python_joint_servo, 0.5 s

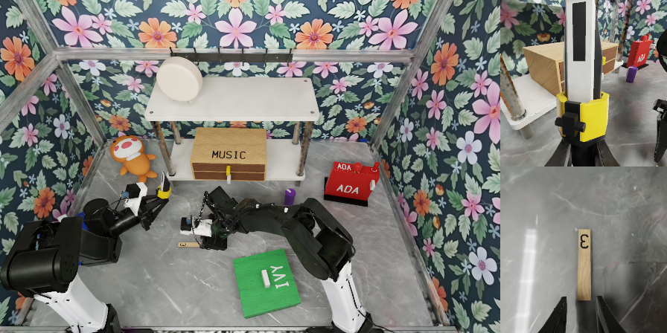R joints 48 119 78 -20 -23 -38, 277 96 32, -1 59 -81, 100 2 1, 29. L joints 9 98 24 67 57 6, 364 217 142, 65 -75 -9, -76 -66 0, 21. Camera -130 -44 883, 64 -1 -76, 0 -100 1
right.servo_j([0.835, 2.082, 1.359, -0.348, -0.406, -0.659])
right.gripper.move(0.029)
left.servo_j([0.160, 1.707, 0.417, 1.171, 1.002, 0.102])
left.gripper.move(0.021)

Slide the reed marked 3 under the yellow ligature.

right.servo_j([0.840, 2.138, 1.373, -0.314, -0.393, -0.641])
right.gripper.move(0.028)
left.gripper.move(0.010)
